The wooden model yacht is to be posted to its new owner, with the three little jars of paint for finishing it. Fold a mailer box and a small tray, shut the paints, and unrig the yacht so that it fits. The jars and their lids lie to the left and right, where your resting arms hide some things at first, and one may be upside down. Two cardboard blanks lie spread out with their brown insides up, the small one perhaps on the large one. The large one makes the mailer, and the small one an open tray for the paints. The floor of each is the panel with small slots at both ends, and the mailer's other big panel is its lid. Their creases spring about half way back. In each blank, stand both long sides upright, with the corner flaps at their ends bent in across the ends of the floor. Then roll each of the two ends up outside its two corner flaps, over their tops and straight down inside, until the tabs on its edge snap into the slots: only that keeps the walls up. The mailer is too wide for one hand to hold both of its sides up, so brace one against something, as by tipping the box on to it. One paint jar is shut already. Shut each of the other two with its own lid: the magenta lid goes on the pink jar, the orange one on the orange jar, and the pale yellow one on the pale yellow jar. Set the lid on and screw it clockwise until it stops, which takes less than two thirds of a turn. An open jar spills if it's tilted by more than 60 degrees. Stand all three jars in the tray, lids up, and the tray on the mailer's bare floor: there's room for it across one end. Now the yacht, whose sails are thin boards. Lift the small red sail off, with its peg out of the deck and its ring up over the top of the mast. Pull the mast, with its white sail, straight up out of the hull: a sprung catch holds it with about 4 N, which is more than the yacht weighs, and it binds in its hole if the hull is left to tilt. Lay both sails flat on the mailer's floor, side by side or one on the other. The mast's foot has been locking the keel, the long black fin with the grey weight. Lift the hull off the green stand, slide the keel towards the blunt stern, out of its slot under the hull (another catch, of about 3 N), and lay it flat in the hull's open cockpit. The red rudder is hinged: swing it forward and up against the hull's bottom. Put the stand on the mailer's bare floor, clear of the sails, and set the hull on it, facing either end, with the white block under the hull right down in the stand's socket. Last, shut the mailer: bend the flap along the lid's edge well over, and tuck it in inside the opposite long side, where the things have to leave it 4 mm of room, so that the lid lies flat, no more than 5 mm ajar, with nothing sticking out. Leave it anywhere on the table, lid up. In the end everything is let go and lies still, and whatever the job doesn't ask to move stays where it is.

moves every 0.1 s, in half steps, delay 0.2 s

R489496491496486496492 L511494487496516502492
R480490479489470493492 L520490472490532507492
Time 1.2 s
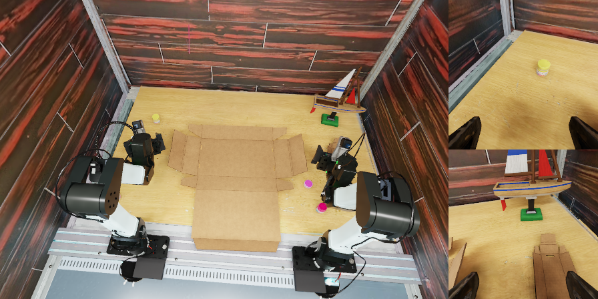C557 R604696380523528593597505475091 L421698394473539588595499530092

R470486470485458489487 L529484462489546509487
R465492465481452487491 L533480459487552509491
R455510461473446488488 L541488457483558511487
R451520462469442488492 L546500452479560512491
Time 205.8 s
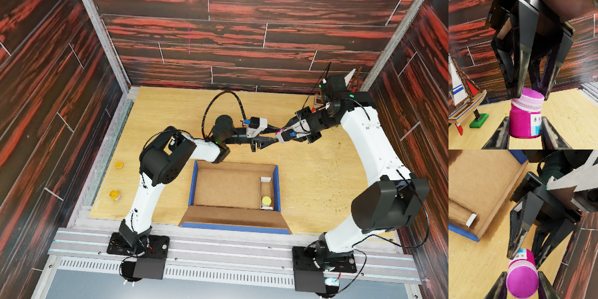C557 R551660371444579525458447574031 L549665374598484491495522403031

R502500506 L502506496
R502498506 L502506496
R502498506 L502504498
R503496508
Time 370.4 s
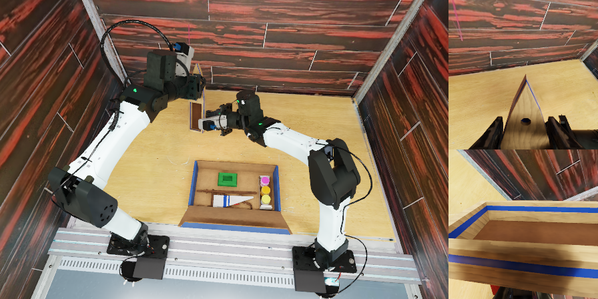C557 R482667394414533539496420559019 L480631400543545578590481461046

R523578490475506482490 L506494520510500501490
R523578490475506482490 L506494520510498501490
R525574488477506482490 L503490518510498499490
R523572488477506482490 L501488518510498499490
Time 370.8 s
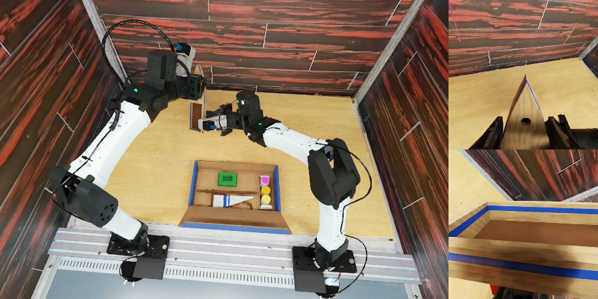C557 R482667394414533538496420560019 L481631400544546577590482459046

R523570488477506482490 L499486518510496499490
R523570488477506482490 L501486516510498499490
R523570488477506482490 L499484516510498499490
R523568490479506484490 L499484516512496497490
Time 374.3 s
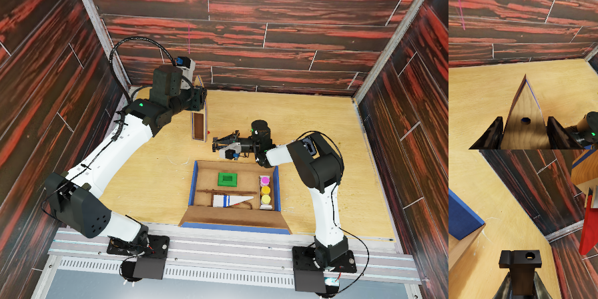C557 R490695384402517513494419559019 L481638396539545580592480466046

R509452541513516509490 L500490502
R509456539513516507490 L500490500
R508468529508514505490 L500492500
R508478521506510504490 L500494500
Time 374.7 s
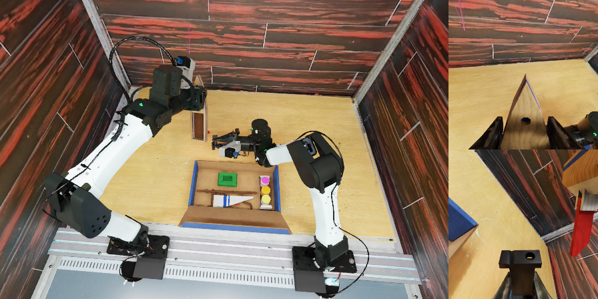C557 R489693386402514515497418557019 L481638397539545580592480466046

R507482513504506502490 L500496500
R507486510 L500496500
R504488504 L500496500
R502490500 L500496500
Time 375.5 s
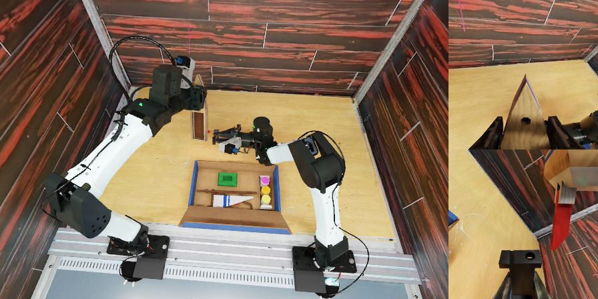C557 R490689390403511521502416554020 L481638397539545580592480466046

R500504498
R500506498
R500504498
R500504498
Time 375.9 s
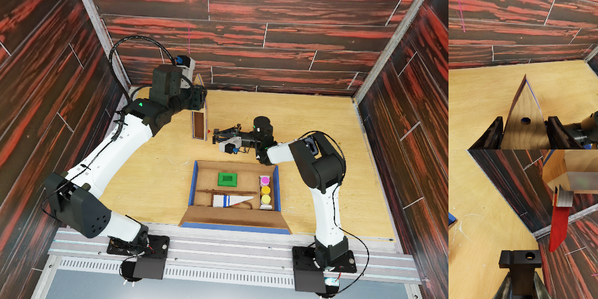C557 R490689390403511521502416554020 L481637397540544580592480466046

hold
hold
hold
R482504497494498498490
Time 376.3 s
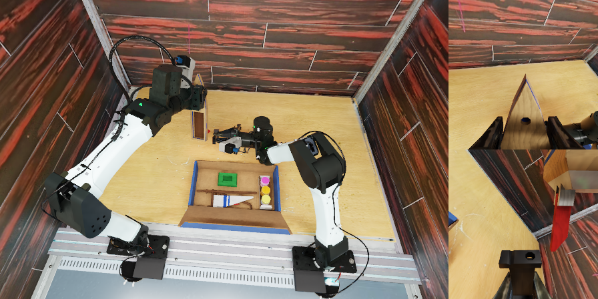C557 R490689389403512521501416554020 L481637397540544580592480466046

R464506499490498497490
R464508499490498497490
R474514498490500497490
R487510507488502497490
R494498523490504497490
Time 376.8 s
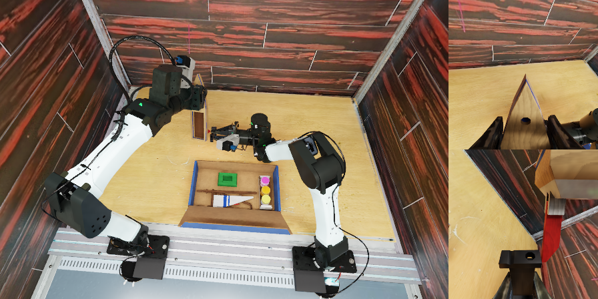C557 R488687390403512519501416554020 L481637397540544580592480466046

R494480531492504499490
R494472531492502499490
R496470526492502499490
R498468522492502499490 L500506500
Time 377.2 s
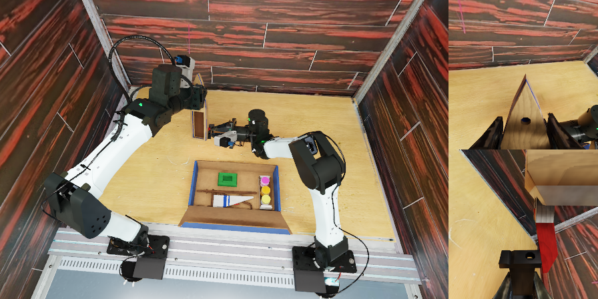C557 R486684392403512519500417555020 L481637397540544581592480466046

R497470510492502499490 L500508500
R494468498494502498490 L500508500
R491466491 L500508500
R487462487 L500508500
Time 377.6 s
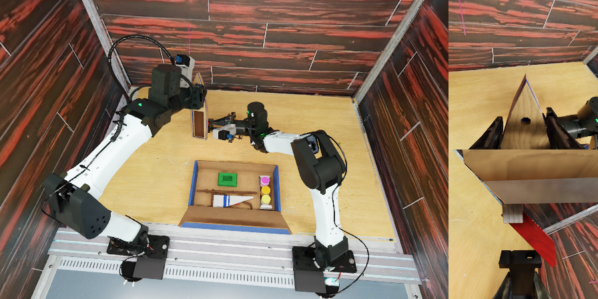C557 R485680395403514519499418557020 L481636397540543581592480466046

R485464483 L500508500
R483468481 L500508500
R483478481 L500506500
R487488487 L500504502
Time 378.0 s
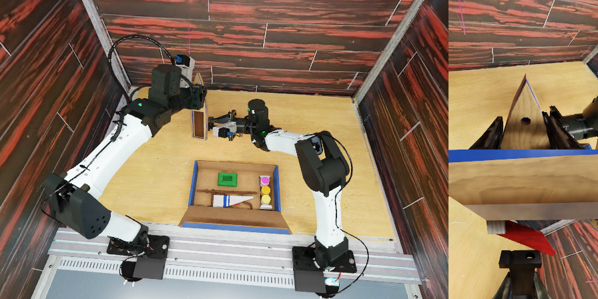C557 R485676395403515519499418557020 L481636397540543581592480466046

R491498491
R491502493
R491502493
R491502493
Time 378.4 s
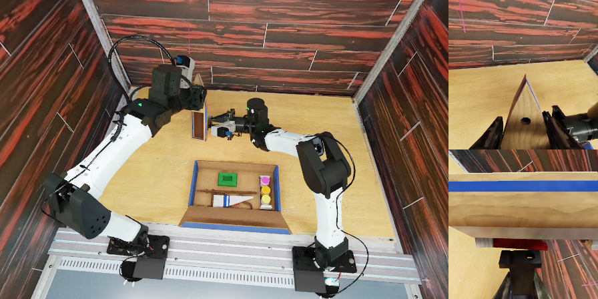C557 R484673393403514519499417556020 L480637396540544580592480466046

R494502494
R496502494
R498502494
R498502496
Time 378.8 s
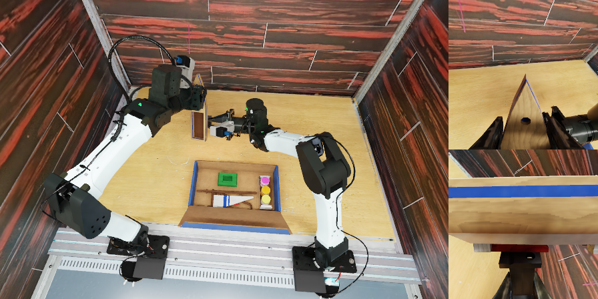C557 R484673393403514520500418557020 L480637396540545580592480466046

R498502496
R498500496
R498500496
R498500496
R498500496
R498500496
R498500496
R498500496
R498500496
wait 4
R513510507
R527520518
R555518512
R575514506
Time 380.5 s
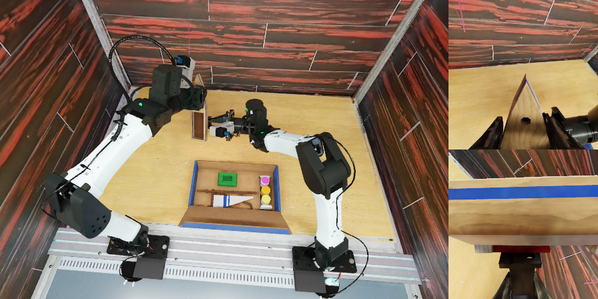C557 R484674393403515520500419558020 L481637396540545580592480466046

R585510505
R565492513504506502490 L498504498
R553478516508506503490 L498504496
R547484512508506501490 L498504496
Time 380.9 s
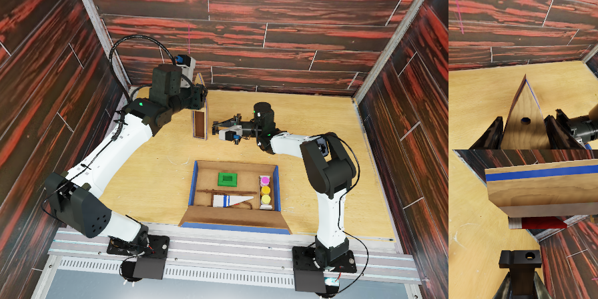C557 R492677391403515517498421561020 L481637397541544580591479465046

R551494512504506500490 L498504496
R554496518502508498490 L498504496
R548496520502508498490 L498504496
R541500517502508498490 L498504496
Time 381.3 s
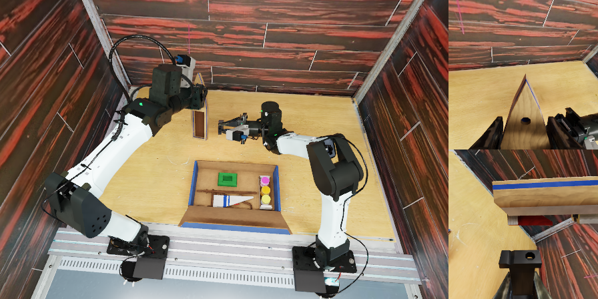C557 R496675389402513516498419559020 L481637397540544581592480465046

R539506515500508498490 L500504496
R539508515498510498490 L500504496
R540506519500510498490 L500504496
R536502521500510498490 L498504496
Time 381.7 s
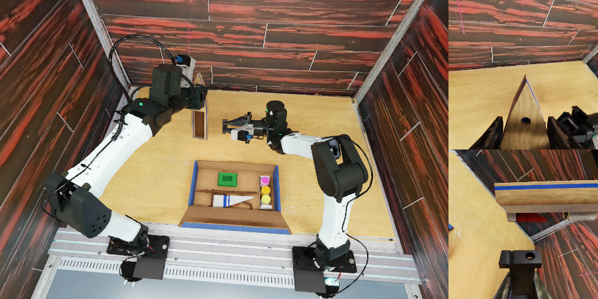C557 R500673389402513515498419558020 L481637397540544581592480465046

R530500522502510498490 L498504498
R526502522502510498490 L498504498
R524504522500510498490 L500504498
R522506522500510498490
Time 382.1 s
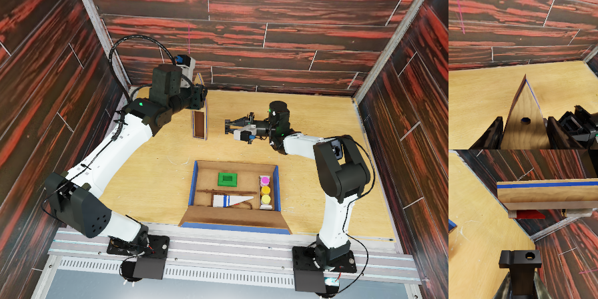C557 R501673389402512515499419558020 L481637397540544581592480466046

R522506522500510498490
R520506521500510498490
R513506515500508498490
R505506508
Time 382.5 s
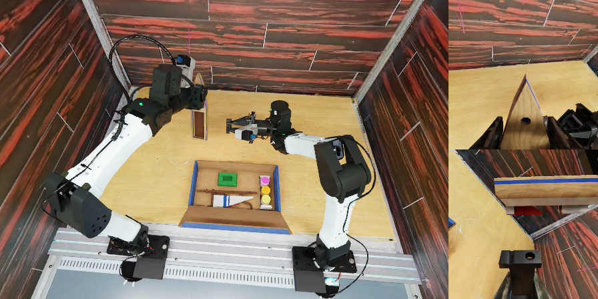C557 R503673390402512517500418558020 L481637397540544580592480466046

R502504504
R500504502
hold
hold
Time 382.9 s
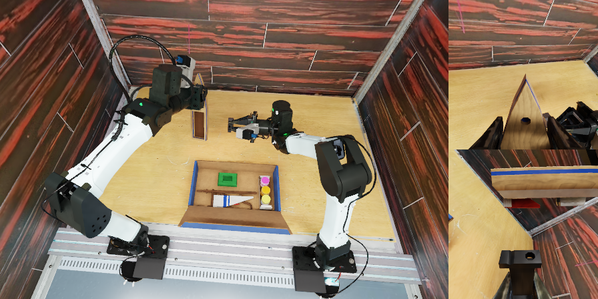C557 R504674391403513519501418558020 L481637397540544580592480466046

hold
hold
R527506490489504489490 L513516481497510510490
R555510480482510477490 L525532464493522519490
R555508480482510479490 L521534466493520519490
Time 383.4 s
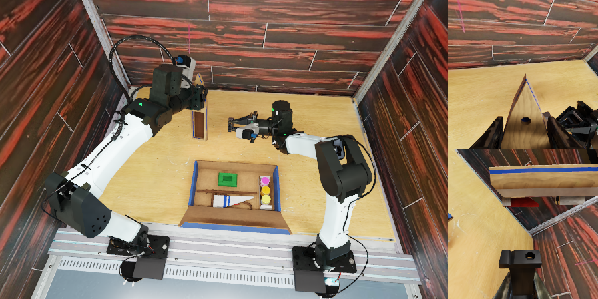C557 R505674391403514520500419558020 L481637397540545580592480466046

R564514477480514475490 L533542457490528523490
R568532471474514470490 L536548451488532527490
R556540474474512474490 L533540457490528523490
R564536471472512472490 L534546453490532527490
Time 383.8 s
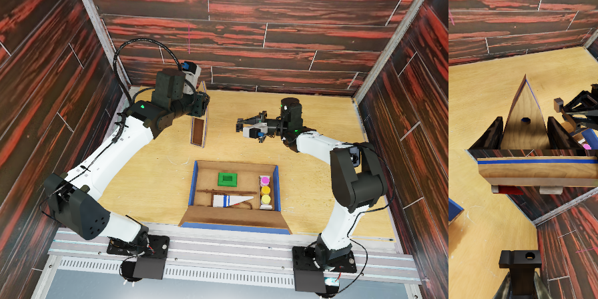C557 R514672389406525525496422563020 L483642392542551575590486458046

R570538467470514470490 L534552451488534529490
R558532469472510474490 L529546460490530525490
R564526469474512472490 L533550455488532527490
R570522467472512470490 L536558453486534529490
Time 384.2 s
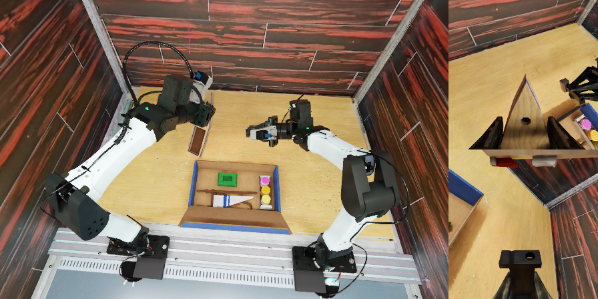C557 R524676385413540529492431572020 L488647385546559566584494446046

R558514475478510476490 L533552461488530525490
R564510473478512474490 L537556459486532527490
R568514467474512472490 L537558457486534529490
R556512472476510478490 L531546463488528525490
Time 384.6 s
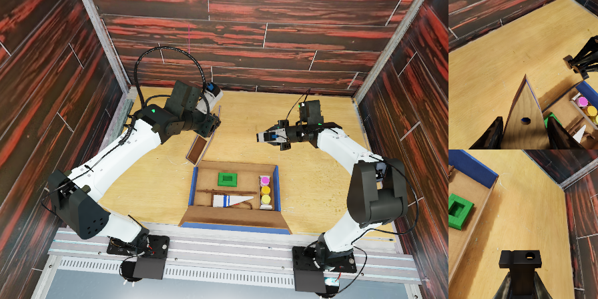C557 R535679381422555529489441580020 L492653378548567556576500435046

R564510471476512476490 L535546459488532525490
R570512467474512472490 L535544455488534527490
R558508471478510478490 L531536463490528523490
R564506467476512474490 L533544457488530527490
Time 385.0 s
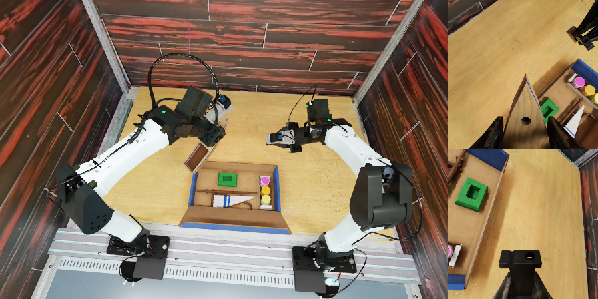C557 R545682377432568528488452587020 L497660372546576546566505425046

R569510463474512472490 L533550455486532529490
R558506469476510478490 L527542462488528525490
R564508467476512476490 L527548458488530527490
R569510461472514472490 L525552454486532531490
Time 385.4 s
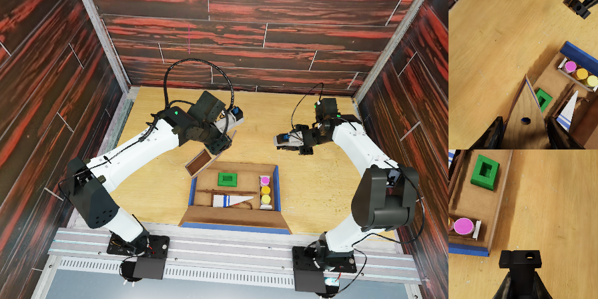C557 R555683374444579525489463592020 L502666366544583536554508416046

R558508465476510478490 L523542462488528527490
R565508465474512476490 L525550458486530529490
R571510462472514472490 L522554452487532533490
R558510467474512478490 L517546459488526529490
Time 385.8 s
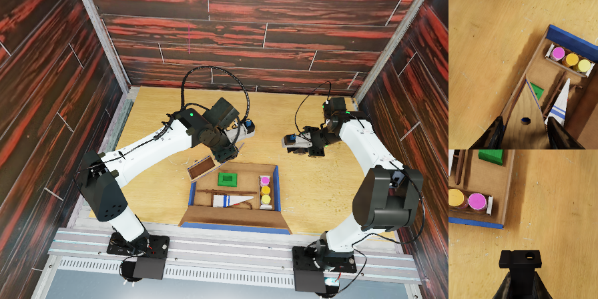C557 R565684370457588521492473596020 L507671360539589526540509409046

R563514465472512474490 L518550452486530531490
R571518460468514472490 L516554451487530533490
R560518465470512478490 L513546459488526529490
R567520463468514476490 L514552453487530533490
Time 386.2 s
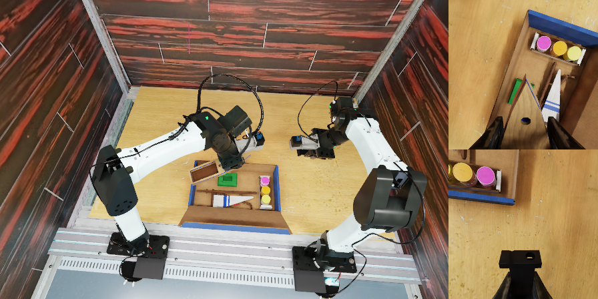C557 R575685366470594516496482598020 L512677354532593517526508404046

R567522461466514475490 L512554451485530535490
R560518465468512478490 L511546459486526531490
R538514473477508486490 L507550455487526533490
R516510479481504493490 L499546456487524533490
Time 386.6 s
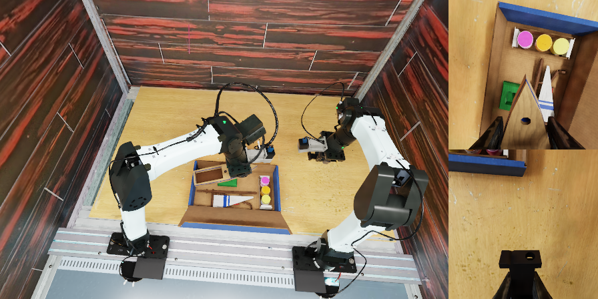C557 R586686363483598508501492600020 L517683348524597509512506401046

R505508484486502499490 L499542460488524531490
R501508486486502501490 L497540462488522529490
R499508488488502503490 L488532471490514525490
R499508490488502503490 L483528487492510521490
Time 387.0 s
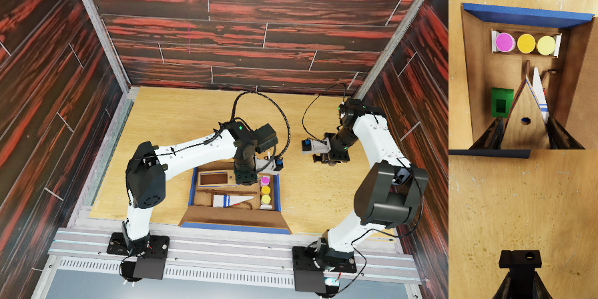C557 R589687361489599505503496600020 L521688343516599503500503400046

R499506492490502503490 L480526498493506519490
R500504494494502502490 L480526504493504517490
R498500496 L483528507493504517490
L483530507493502515490
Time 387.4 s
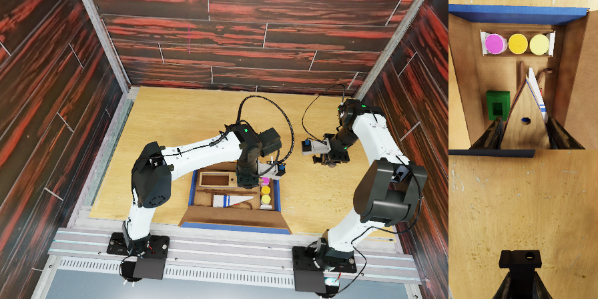C557 R589688360488599500503500600020 L522690342513599502496502400046

L483530511495502514490
L483526509495502514490
L482524505495502514490
L484524501493502515490
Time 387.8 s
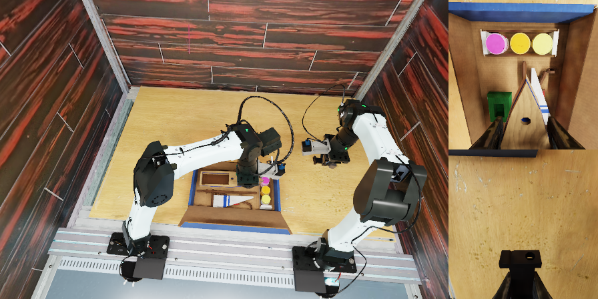C557 R590688359488599499504501600020 L522691343512599501495502400046

L484520501493500513490
L484518499493500513490
L484518499495500512490
L484516497495502512490
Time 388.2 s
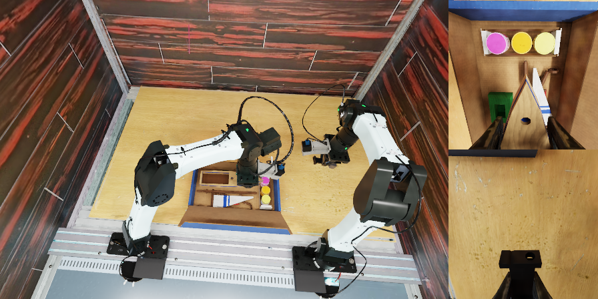C557 R590688359488599499504501600020 L522692344511599501495502400046

L486510495495502510490
L490504497496500506490
L492500499
L496500498
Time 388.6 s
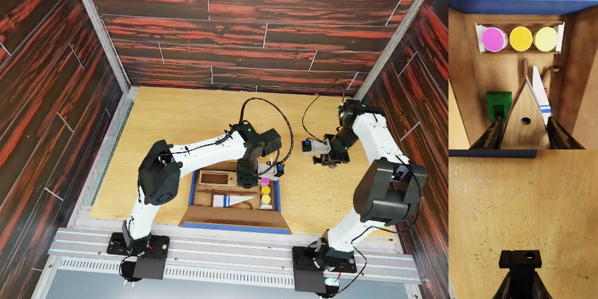C557 R589688359488599499504501600020 L521694344507600499494500400046

hold
hold
hold
hold
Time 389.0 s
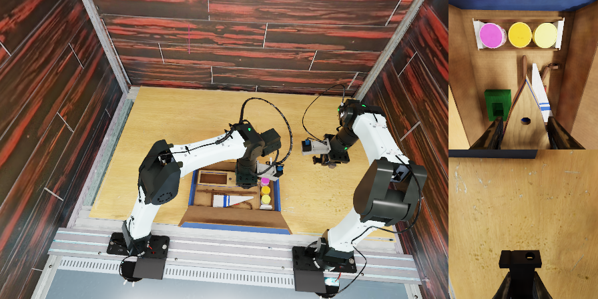C557 R589688359488599499504501600020 L520694344506600499494499400046

L501510518508500505490
L499520536515500511490
L500530552521500516490
L499536560523500518490
L497538562526500520490
L497536562525500518490
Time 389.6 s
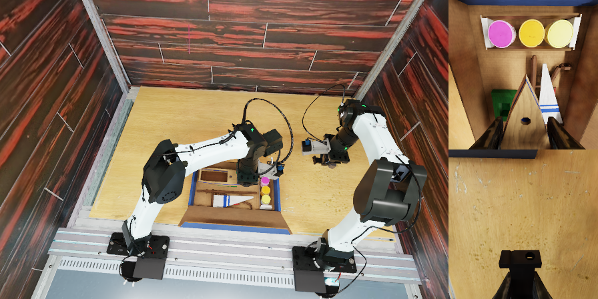C557 R589688359488599499504501600020 L520697348501600504494504400046

L498542546521500512490
L499548534515500507490
L500536520510500503490
L497528512506500504490
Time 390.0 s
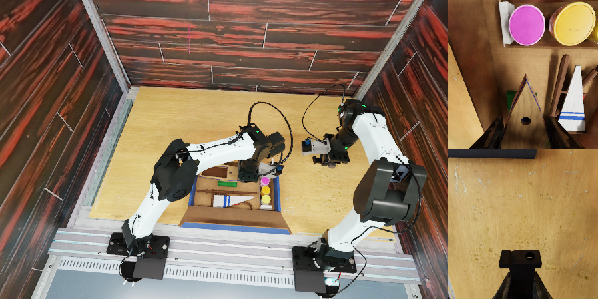C557 R589688359488599500504501600020 L520703355492599513494513401046

L497524508
L494526504
L492532503
L492536503
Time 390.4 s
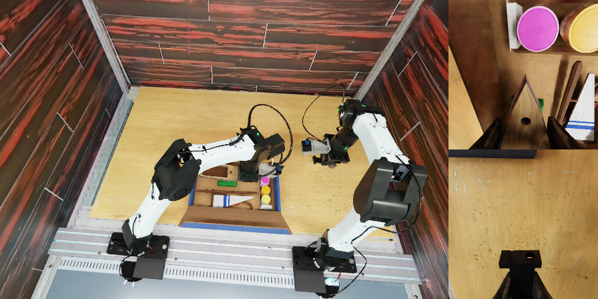C557 R589688359488599500504501600020 L520706357493598516494516401046

L494536502
L496536504
L494528504
L494522504
